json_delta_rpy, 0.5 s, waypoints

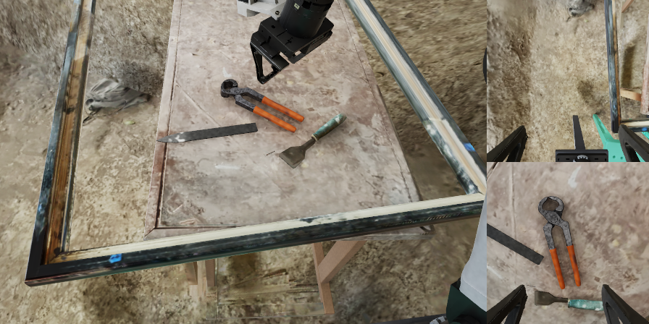R 420 -157 105, 16 15 -98, 63 -78 -2, 75. L 274 354 294, 44 0 -90, 1 -100 1, 93. Camera -16 -19 468, 56 -13 -82, -13 -99 6

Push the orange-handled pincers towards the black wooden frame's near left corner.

{"right": {"position": {"x": 33.3, "y": 43.3, "z": -42.6}, "rotation": {"roll": -2.7, "pitch": 2.2, "yaw": 10.3}, "grip": 0.79}}
